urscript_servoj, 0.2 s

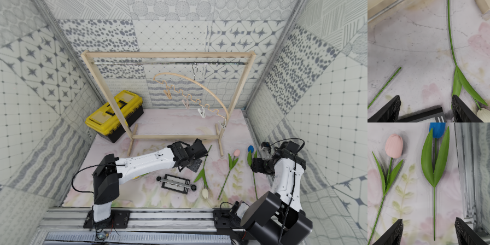R joints -40 71 54 -59 -9 -31, 203 -449 117, 27 -5 -96, -17 -98 0, 69. L joints -62 116 97 -50 -14 -29, 247 -100 102, 34 -20 -92, -52 -85 -1, 70. Camera -40 -58 794, 63 0 -78, 0 -100 0
servoj([-0.7066, 1.2433, 0.9462, -1.0222, -0.1546, -0.5434]) # right
rq_move(64) # right
servoj([-1.0851, 2.0308, 1.6984, -0.8812, -0.2440, -0.5091]) # left
rq_move(62) # left

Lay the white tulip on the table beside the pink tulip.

rq_move(62) # right
servoj([-1.0841, 1.9942, 1.6875, -0.8586, -0.2574, -0.4994]) # left
rq_move(61) # left
